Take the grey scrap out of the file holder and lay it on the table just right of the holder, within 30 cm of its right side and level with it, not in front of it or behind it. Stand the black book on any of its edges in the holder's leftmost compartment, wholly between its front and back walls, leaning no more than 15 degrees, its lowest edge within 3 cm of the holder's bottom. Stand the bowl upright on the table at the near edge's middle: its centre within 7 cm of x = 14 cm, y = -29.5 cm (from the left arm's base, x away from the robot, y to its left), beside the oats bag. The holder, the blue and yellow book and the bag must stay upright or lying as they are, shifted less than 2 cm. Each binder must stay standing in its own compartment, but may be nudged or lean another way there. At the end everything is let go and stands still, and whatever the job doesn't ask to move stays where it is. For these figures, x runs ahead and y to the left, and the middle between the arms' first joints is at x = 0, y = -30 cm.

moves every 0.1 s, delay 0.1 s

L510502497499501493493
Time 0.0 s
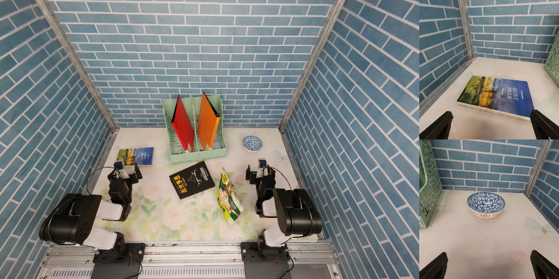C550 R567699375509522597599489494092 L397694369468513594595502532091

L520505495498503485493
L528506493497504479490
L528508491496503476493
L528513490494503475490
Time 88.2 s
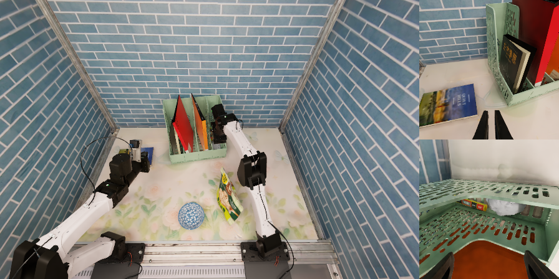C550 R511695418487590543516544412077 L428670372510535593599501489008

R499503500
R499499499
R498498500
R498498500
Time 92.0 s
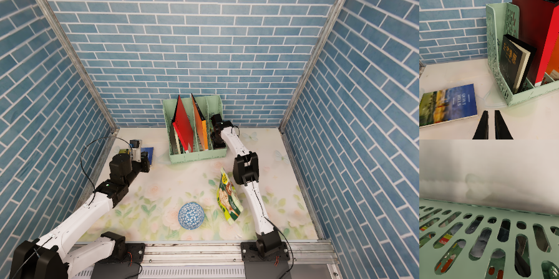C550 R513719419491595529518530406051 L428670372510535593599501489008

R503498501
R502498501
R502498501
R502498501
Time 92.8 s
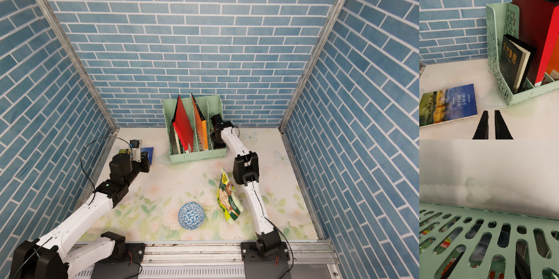C550 R514720420492595529517530406051 L428670372510535593599501489008

R499498500
R499498500
R499498500
R499498500
R499498500
R499498500
R500498500
R500498500
R499498500
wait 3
R499498503
R499498506502500501500
R498501508503500501500
R499511506
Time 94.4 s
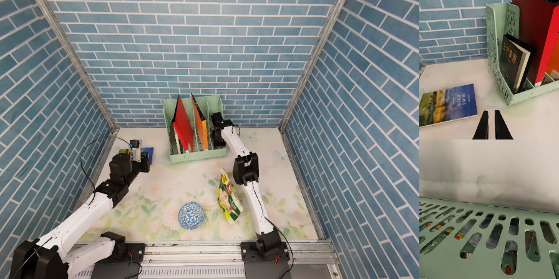C550 R513717421491594532517533407051 L428670372510535593599501489008

R500511506501500500500
R499510508502500500500
R501513503
R500506504
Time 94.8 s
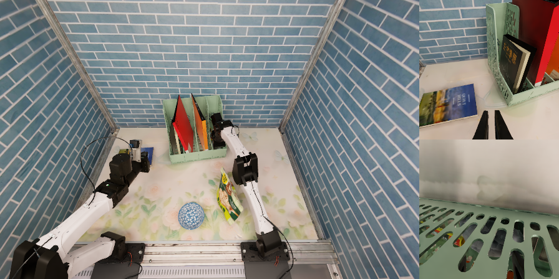C550 R513718422491594533517534407051 L428670372510535593599501489008

R501506504501500500520
R501505503501500500520
R501507502501500499510
R501509502
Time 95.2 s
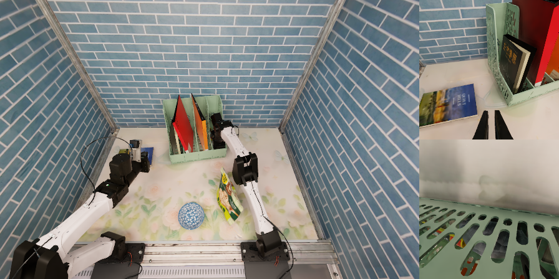C550 R513719423491594533517534407070 L428670372510535593599501489008

R501505503
R501504504
R501504504
R501504503
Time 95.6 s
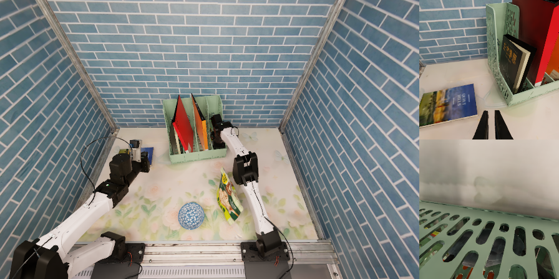C550 R513720423491594533517534407070 L428670372510535593599501489008

R501504502
R501504502
R501504502
R501504502
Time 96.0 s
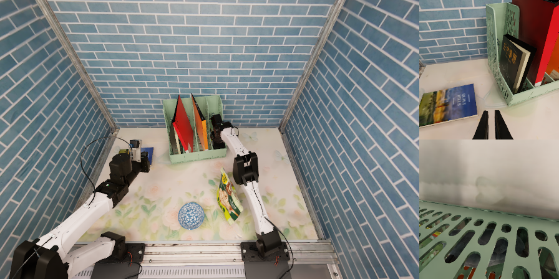C550 R513720423491594534517535408070 L428670372510535593599501489008

R501504501
R501504500
R501504500
hold
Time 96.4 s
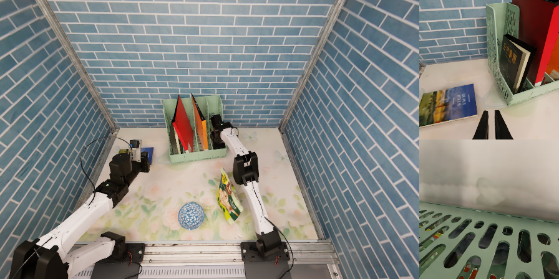C550 R513721423492594534517535408070 L428670372510535593599501489008

R500498501
R499498501
hold
hold
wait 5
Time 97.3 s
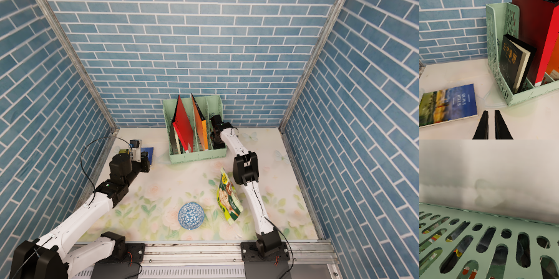C550 R513721423492594534517535408070 L428670372510535593599501489008

hold
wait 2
R503501499500501498500
R505500500500502495500
R507500500501503493500
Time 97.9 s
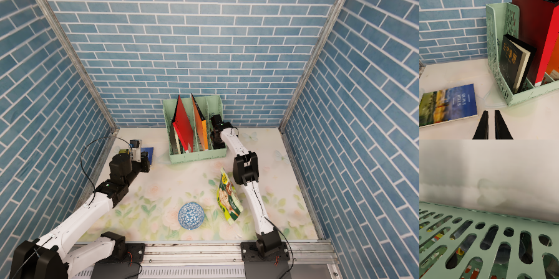C550 R513721424492593535517536408070 L428670372510535593599501489008

R509501501501504492500
R509508498499504493500
R507509499499503495500
R506511499499503496491
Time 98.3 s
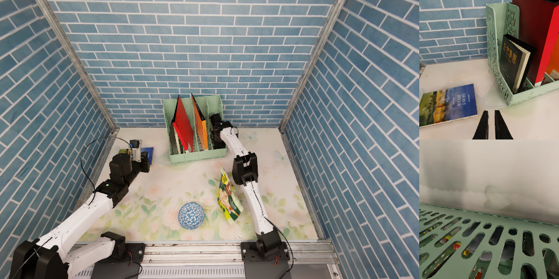C550 R515719425497593537517537409070 L428670372510535593599501489008

R505512500498502497491
R505514499498502497491
R504516497497502497500
R504516494496502497494
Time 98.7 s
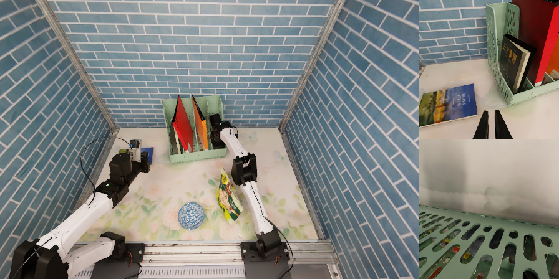C550 R515720425498593537517537409059 L428670372510535593599501489008

R505517494496502497500
R505518495496502498493
R504517494496501498495
R504518493495501498493
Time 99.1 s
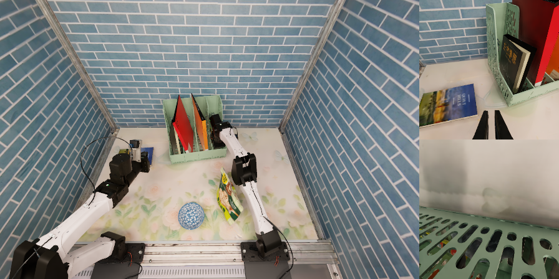C550 R515721425499593537517536408051 L428670372510535593599501489008

R504519491494501498495
R503517493495501498500
R503515494496501498500
R503514494496501498500
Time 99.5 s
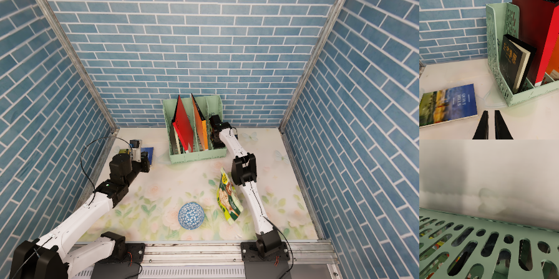C550 R515722424499593536517535408045 L428670372510535593599501489008

R503514494496501498500
R503514494496501498500
R503514494496501498500
R504514494496501498500
R504513494496501498500
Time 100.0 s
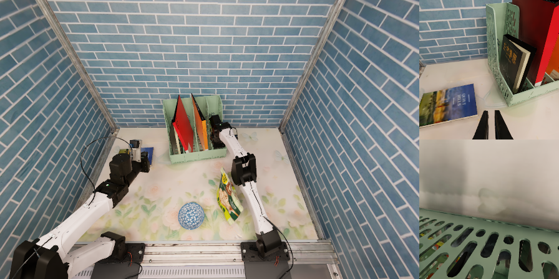C550 R515722424499594535517535408045 L428670372510535593599501489008

R503513494496501498500
R503512494496501498500
R502512494496501499500
R502512494496501499500
R502512494496501499500
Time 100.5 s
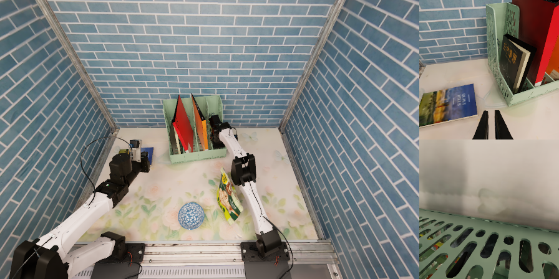C550 R515722424500594535517535408045 L428670372510535593599501489008

R502512494496501499500
R502512494496500499500
R502512494496500499500
R502511494496500499500
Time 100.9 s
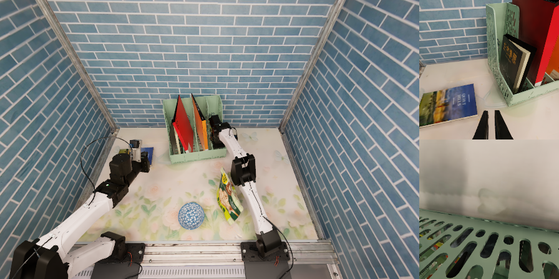C550 R515722424500594535517535408045 L428670372510535593599501489008

R502504496498500500500
R502495498501500500500
R503495498502501499505
R504491498503502498505
R504492501504502496517
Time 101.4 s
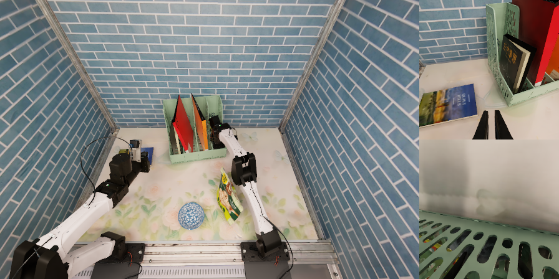C550 R515723424500593536517536408048 L428670372510535593599501489008

R505493504505502495514
R505496502503502496508
R506500500502501497500
R505500499
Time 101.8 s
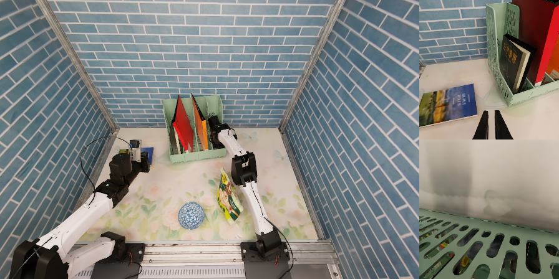C550 R515722426503591541517540410063 L428670372510535593599501489008

R504500499
R504501499
R505501499
R504501499
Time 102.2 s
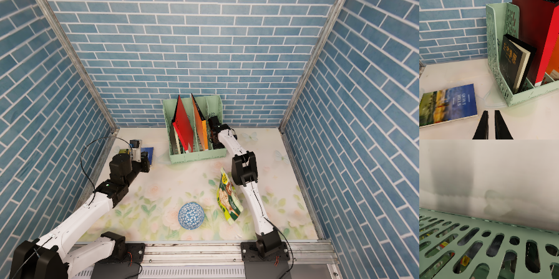C550 R515722426503591541516540410063 L428670372510535593599501489008

R504500499
R504501499
R504500499
R505494499
R505487499
R505490499
R503492500
R502492502
R502492502
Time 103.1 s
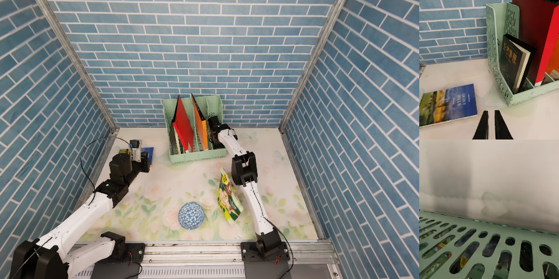C550 R515722425505592540517539409063 L428670372510535593599501489008

R502492502
R502492502
R502492502
R502492502
R502492502
R502492502
R502492501
R502492501
R502493501
R501493502
R501493502
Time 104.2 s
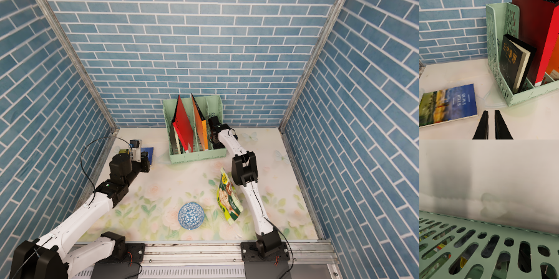C550 R516722425505591540517539409063 L428670372510535593599501489008

R500493502
R499493502
R499488502
R499482501503500501500
R499482502
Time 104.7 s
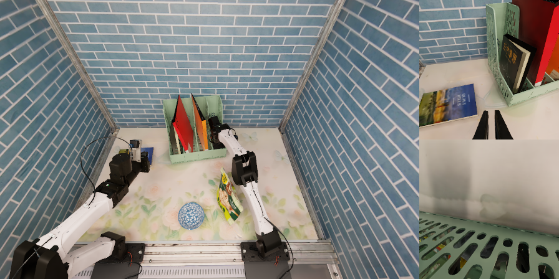C550 R516721424505592539517538409063 L428670372510535593599501489008

R499484503503500501500
R499485504504500501500
R499485505504500501500
R499486505503500501500
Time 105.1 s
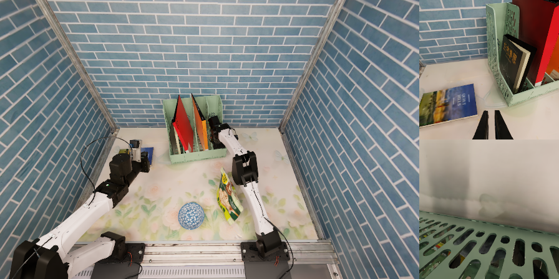C550 R516721424505592539517538409063 L428670372510535593599501489008

R499486505503500501500
R499486505504501501500
R499492504
R499495503
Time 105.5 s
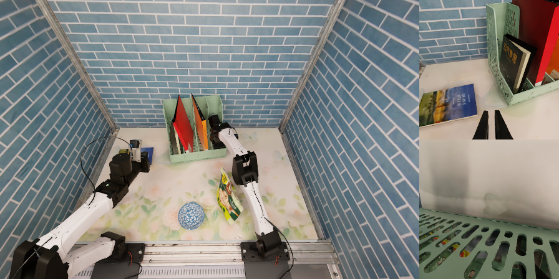C550 R516719424505591540517539409063 L428670372510535593599501489008

R499495502
R500496501
R499498501
R499498501
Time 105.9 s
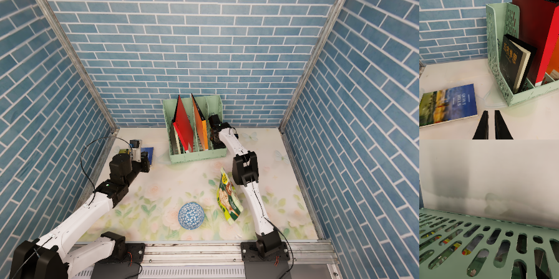C550 R516718425505591541517540410063 L428670372510535593599501489008

R499498501
R499498501
R498503501
R497509501500500499500
R497512502
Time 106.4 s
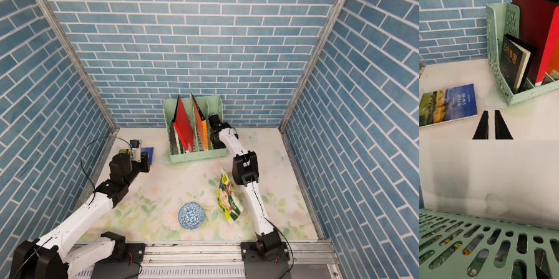C550 R516718425505591541516540410063 L428670372510535593599501489008

R497515502
R497515504
R496515506501500499500
R496514508
R495514511502499499500
R495514510
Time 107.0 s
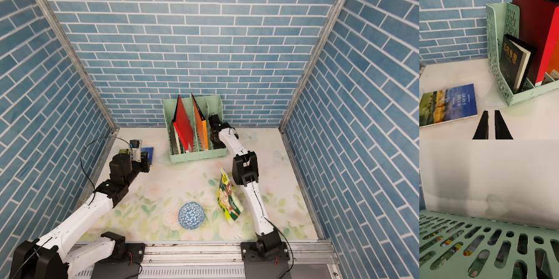C550 R517718425506591542515540410063 L428670372510535593599501489008

R494514507
R494512506501498500500
R494513504500498501500
R494509504501498501500
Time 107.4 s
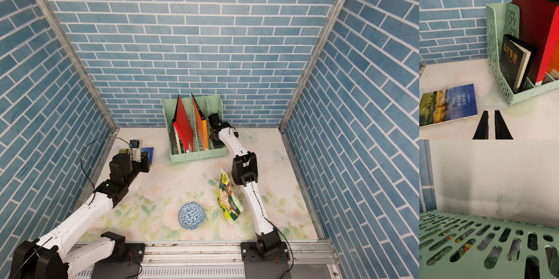C550 R517716428507589545515544411064 L428670372510535593599501489008

R493504505502498501500
R493500505502497501493
R493496505503497502493
R492491507504497502493
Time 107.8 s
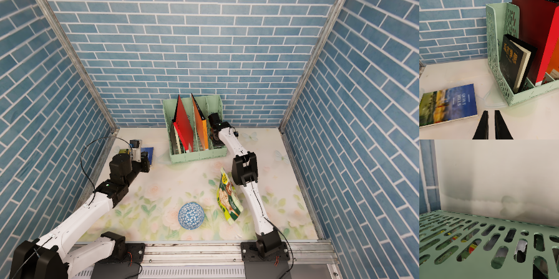C550 R516716429507588547514546412059 L428670372510535593599501489008

R492487508506497503500
R492487509506497503495
R491488510506496503500
R491492512506496503500
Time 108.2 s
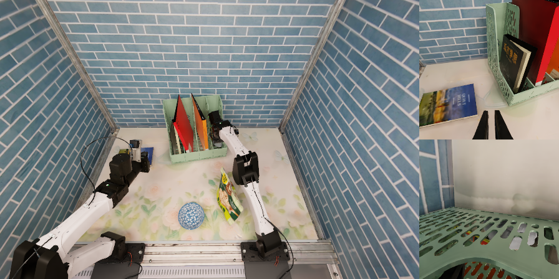C550 R516709431505584554513553416051 L428670372510535593599501489008

R491495512506496502500
R492496512506497502500
R492496512506497502500
R492499509504497502500
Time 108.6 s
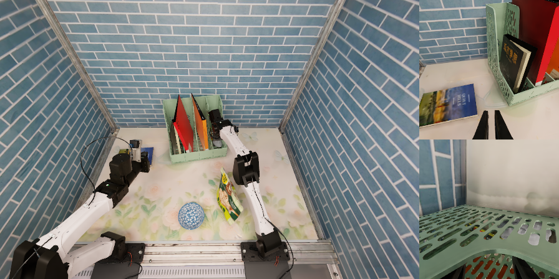C550 R515706434504581558513558419051 L428670372510535593599501489008

R493503506502497502500
R493505504500497501500
R493506503500497501500
R493507502500497501500
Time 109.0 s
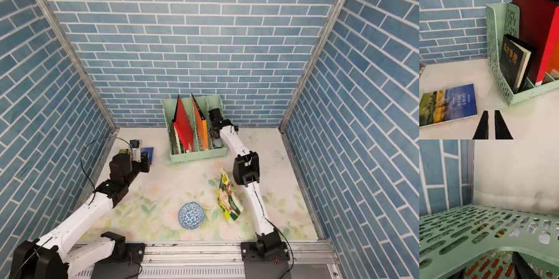C550 R515704436503580561513560421051 L428670372510535593599501489008

R494515500498497501500
R494515500497497501500
R494510500498497501500
R495509500498497501500
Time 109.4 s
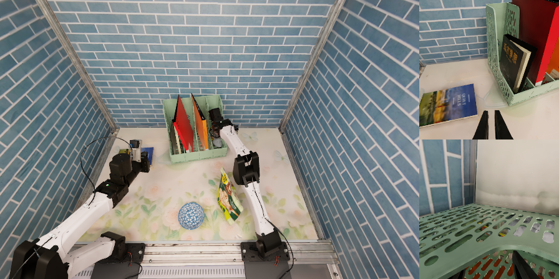C550 R514704436502579561513560421051 L428670372510535593599501489008

R496514499497498500500
R497515499
R498512499
R500507498
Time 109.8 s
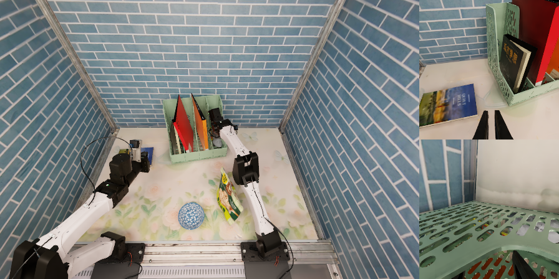C550 R514706436501580560514560421051 L428670372510535593599501489008

hold
R500497499
R500497499
R501497499
R501497500
R501497500
R501497500
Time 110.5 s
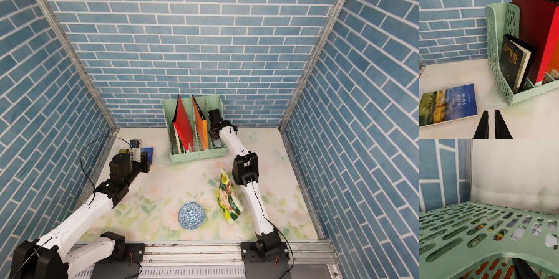C550 R513707436501581559515558420051 L428670372510535593599501489008

R500497500
R500497501
R500497501
R501497501
R500497501
R501505497498500499500
R503514493495500499500
R504522491493500498500
R503528490492501497500
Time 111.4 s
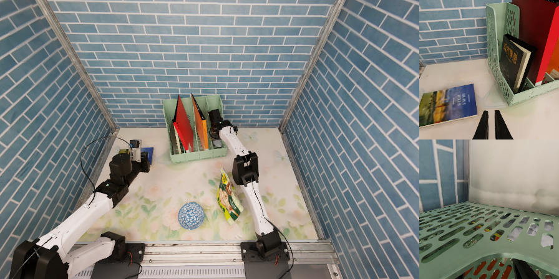C550 R514708435501581558515557419051 L428670372510535593599501489008

R502532491492500497500
R502535492492500498500
R503534495493501498500
R502531495494501498500
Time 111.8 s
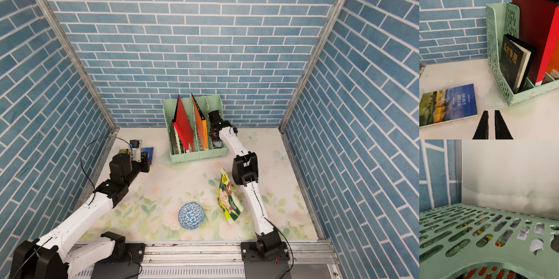C550 R514711434502583555516554418051 L428670372510535593599501489008

R501527493493500500500
R500521492494499501500
R499518491493498503500
R498517489492497504500
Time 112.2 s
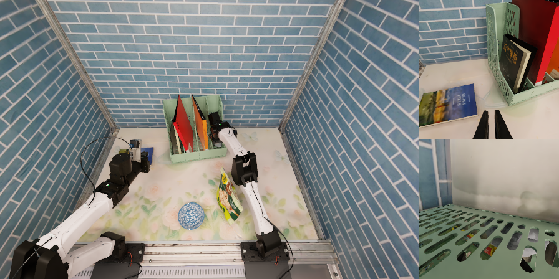C550 R514715433502585552517551416051 L428670372510535593599501489008

R498511490492497504500
R499510489492497504500
R499508491494498503500
R499511493495499502500
